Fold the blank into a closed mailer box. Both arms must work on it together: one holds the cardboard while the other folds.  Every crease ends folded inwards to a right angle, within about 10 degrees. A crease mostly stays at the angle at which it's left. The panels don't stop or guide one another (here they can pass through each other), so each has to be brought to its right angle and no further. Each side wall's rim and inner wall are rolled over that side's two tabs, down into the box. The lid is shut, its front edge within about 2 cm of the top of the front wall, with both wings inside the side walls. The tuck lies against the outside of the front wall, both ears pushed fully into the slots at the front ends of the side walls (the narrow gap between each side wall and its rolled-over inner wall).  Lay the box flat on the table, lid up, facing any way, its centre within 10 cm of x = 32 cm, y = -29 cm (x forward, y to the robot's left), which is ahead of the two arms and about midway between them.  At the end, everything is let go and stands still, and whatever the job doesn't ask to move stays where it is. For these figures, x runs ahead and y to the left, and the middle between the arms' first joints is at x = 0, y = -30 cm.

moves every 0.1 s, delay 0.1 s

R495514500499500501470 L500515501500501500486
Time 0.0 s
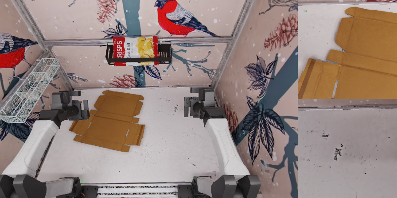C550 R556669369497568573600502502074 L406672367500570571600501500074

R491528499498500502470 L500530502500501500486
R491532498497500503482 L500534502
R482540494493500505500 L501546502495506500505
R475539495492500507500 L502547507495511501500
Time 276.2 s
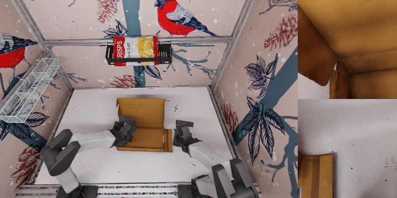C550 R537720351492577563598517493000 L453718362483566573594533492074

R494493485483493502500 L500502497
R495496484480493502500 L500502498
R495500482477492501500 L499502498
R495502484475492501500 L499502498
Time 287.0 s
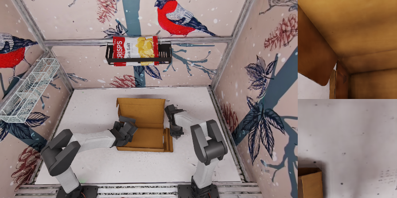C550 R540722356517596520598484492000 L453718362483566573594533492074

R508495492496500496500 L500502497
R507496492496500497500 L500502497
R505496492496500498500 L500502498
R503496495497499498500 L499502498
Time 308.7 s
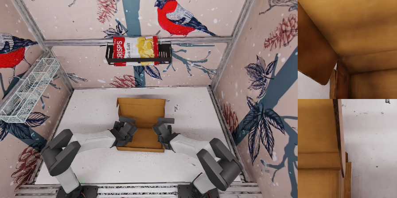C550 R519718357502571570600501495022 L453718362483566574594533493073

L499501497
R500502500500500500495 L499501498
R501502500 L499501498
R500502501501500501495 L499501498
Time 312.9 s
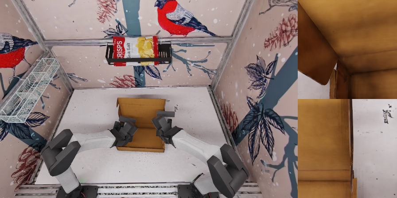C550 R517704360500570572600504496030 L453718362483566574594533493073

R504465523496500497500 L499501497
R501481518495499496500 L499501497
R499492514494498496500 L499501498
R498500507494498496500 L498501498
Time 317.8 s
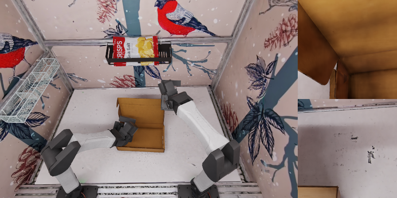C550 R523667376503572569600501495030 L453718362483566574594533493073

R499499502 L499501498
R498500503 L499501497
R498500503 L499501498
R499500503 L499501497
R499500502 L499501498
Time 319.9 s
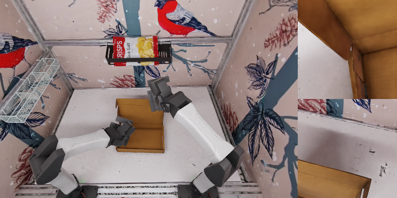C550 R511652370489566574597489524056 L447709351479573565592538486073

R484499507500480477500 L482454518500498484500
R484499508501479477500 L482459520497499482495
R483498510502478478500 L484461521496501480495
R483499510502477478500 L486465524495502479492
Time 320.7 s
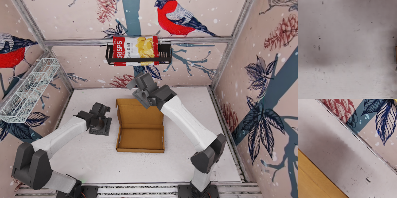C550 R499649378481565573570456557056 L428702354497593537599507491055

R483508511501474481500 L494486532492505481492
R483508512501474482500 L495487532492505482492
R485509511501475482500 L496487532494505483492
R488506509501482487500 L499484528500504488492
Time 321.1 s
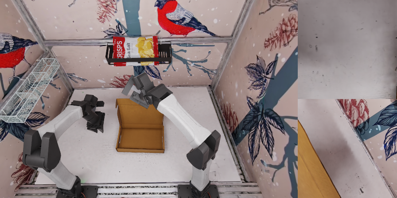C550 R496652381475568569546446570056 L424703358515597517599486494036

R490506509502483488500 L499485527501504490492
R491505508502484489500 L499485528501503491492
R491505508501485490500 L498487532503503492492
R492507509501486491500 L495489531504501494492
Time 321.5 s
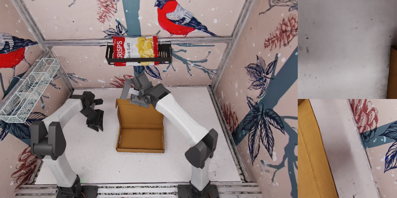C550 R494652383472569566528440575056 L424704361527596504596473495021

R493509510501487491500 L495489528504501495494
R494508510501487491500 L496489529504502495492
R494508509501490493500 L496489529507502496495
R493510509500490493500 L495490528507501497496
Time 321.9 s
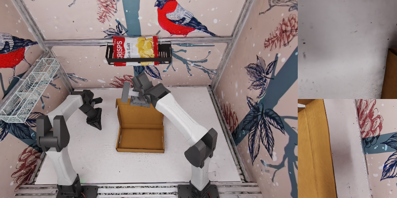C550 R493653384469571564514437576056 L424704363535594495594465499006

R493511509500491493500 L495490527507501498495
R494511508499493495500 L495490528509501499500
R495510507499496496500 L494491526511501501500
R496508506499498498500 L493491523512501502500
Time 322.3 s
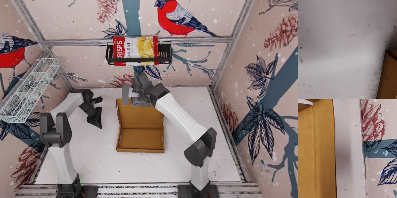C550 R493654385468572562505436577056 L424704365539592490592461501000

R496507505 L493490524513501502500
R496507505 L493491526514501502500
R496507505 L493491526514501503500
R496506504 L494492524513501503500
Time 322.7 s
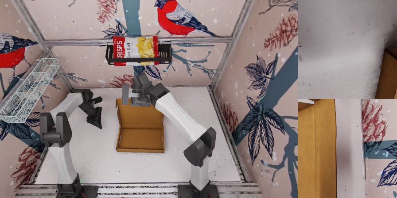C550 R492655386468572561504436577056 L424704365540591491592460501000

R497501503 L495495519511501503500
R499496501 L495497514508501503500
R500493500 L496498509505500503500
R500495499 L496497505504500502500
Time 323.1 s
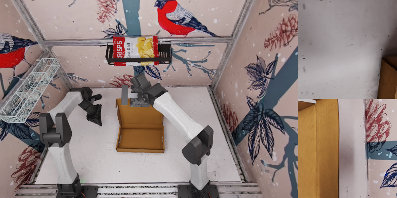C550 R491657387468573560503437578056 L423703369539592497592461497000

R501497499 L497497502
R501498499 L498497500
L499497498
L500497498
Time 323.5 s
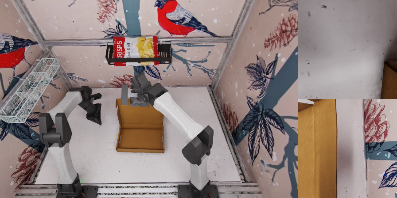C550 R491656387468573561503437577056 L422703371538593499593462496000

L501497498
L501498497
L501500497
L501501497
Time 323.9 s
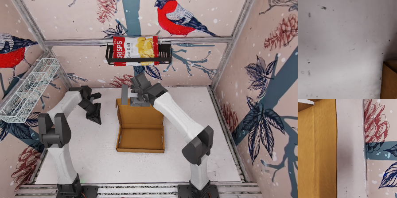C550 R491656387468573561503437577056 L422702371538593501593462496000

L501502497
L501502497
L501502497
L501502497
L501502497
L501502498
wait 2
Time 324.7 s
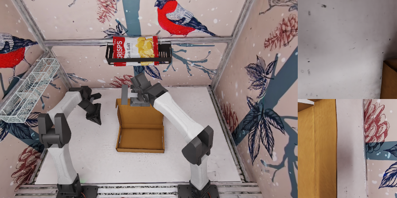C550 R491656387468573561503437577056 L422702370538593500593462496000

hold
L499502502506498501500
L498503505513497503500
L499501502518495504530
L500496504522493506530
L503493505524491506521
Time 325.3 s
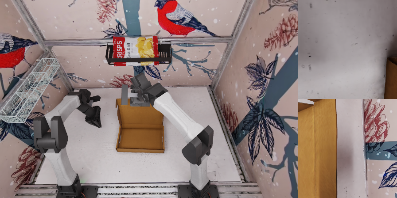C550 R491656387468573561503437577056 L422704366536593507593464495020

L506493505524490507500
L510493505524490507500
L511493506524489507500
L511492507525488507500
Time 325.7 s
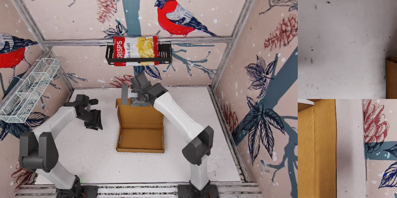C550 R491656387468572561503437577056 L423702362530592526595471494031

L511491508526487507500
L512490509527486507500
L512489510527486507500
L513488512527486507500
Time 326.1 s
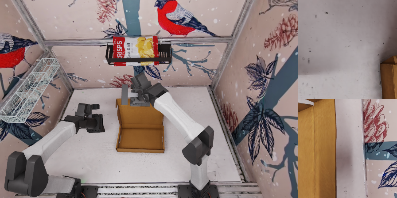C550 R491655387468572561503436577056 L428701358519584551598480495031

L513488513527486506500
L514488513527487505500
L514488512526487504500
L515488512525489503500
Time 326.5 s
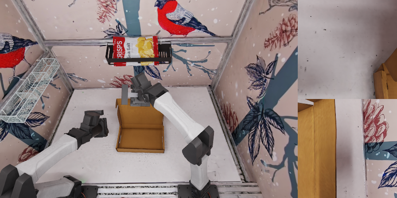C550 R491655387468572561503436577056 L433700357511572568599488496031

L517488513524490503500
L518490513521492502500
L519491512519493501500
L519498510514495501500
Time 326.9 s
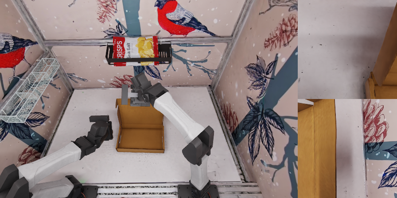C550 R491655387468572561503436577056 L440698357505555583600495498031

L520508507509498501500
L518515506502500502500
L517517506498501501500
L516513511
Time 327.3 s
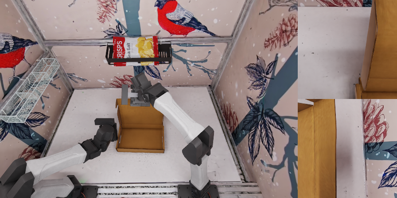C550 R491655387468572561503436577056 L446699358504548588600497497031

L517508514499501499500
L520500519501501497500
L522493523503501495500
L521494525505501494500
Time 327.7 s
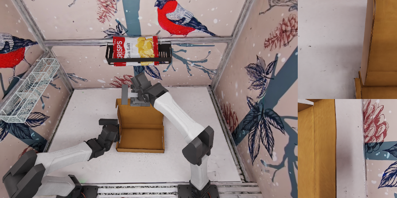C550 R491655387468572561503436577056 L447705359503552585600501496031

L519499524505502494500
L514505520503502496500
L511508516501501497500
L509508512
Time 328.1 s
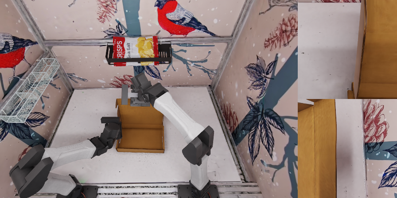C550 R491656387468572561503436577056 L450706364504549587600498497031

L508509508499502499500
L506509506
L505511504497502501500
L504513502497502502500
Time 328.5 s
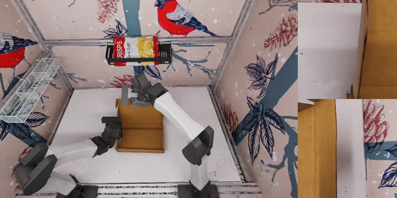C550 R491656387468572561503436577056 L450707365504549587600497498031

L503514501496502502500
L503512501497502501500
L504511501497502501500
L504511501497502501500
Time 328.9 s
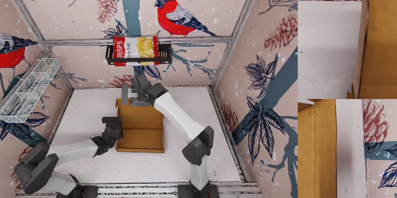C550 R491656387468572561503436577056 L450708365503549587600498498031

L504511502497502501500
L504510502497502501500
L504510502497502501500
L504507502
L504501502
L504497503
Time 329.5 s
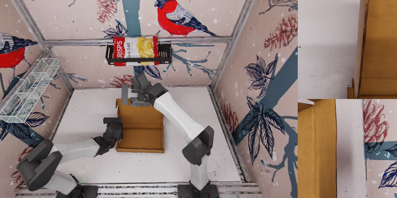C550 R491656387468572561503436577056 L450712365503552585600500497031

L503495503
L502495504
L502495503
L502496503
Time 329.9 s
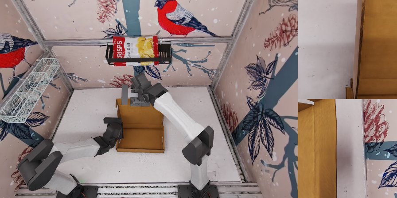C550 R491656387468572561503436577056 L451712365504552585600499496031

L501498501
hold
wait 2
L500502500500500500495
L500503500500500500495
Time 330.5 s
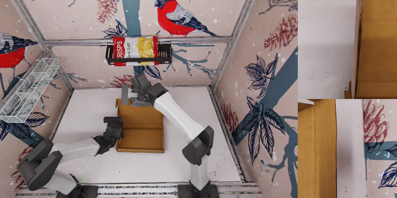C550 R491656387468572561503436577056 L451711366504552585600499496031

L500502500500500500493
L499502499500500500493
L499502499500500500495
L499502499500500500494
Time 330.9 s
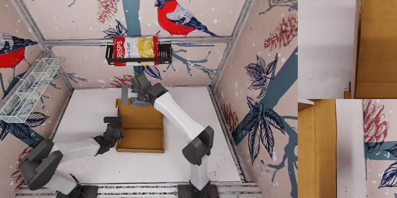C550 R491656387468572561503436577056 L451711366504551586600499496016

L499503498500500500493
L498503498
L498503498
L498503498
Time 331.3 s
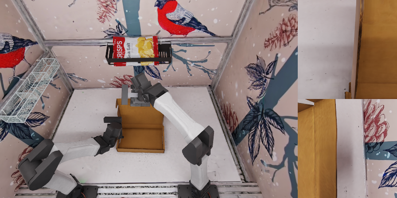C550 R491656387468572561503437577056 L451711366504551586600498496009

L498503498
L498503498
L498503498
L498503498
